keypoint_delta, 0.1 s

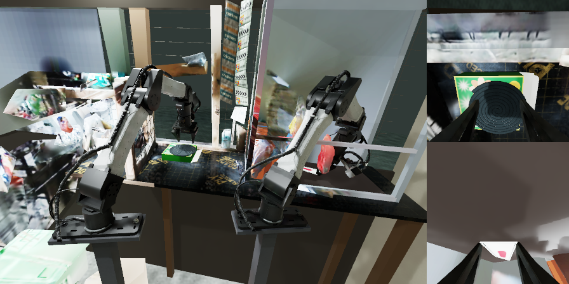R 474 392 715, -23 96 15, -61 -2 -79, 54. L -117 343 870, 2 97 24, 99 1 -13, 66. Camera 407, 2 37 93, 100 -5 0

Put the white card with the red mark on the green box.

R519497487495502489504499494 L500500500496500501504500499
